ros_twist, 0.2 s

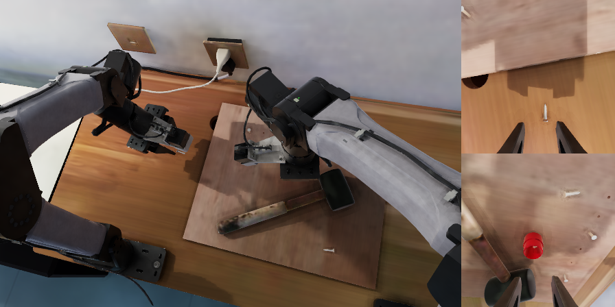R 250 -26 86, 5 -6 -100, 98 19 4, 34. L 258 251 39, -2 -47 -88, -98 20 -8, 35. Camera 50 -1 709, 29 17 -94, 22 -97 -11

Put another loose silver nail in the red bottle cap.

right_twist: {linear: {x: 0.009, y: 0.020, z: 0.035}, angular: {x: 0.53, y: 0.06, z: -0.47}}
right_gripper: {position: 0.034}
left_twist: {linear: {x: 0.000, y: 0.000, z: 0.000}, angular: {x: 0.00, y: 0.00, z: 0.00}}
left_gripper: {position: 0.034}
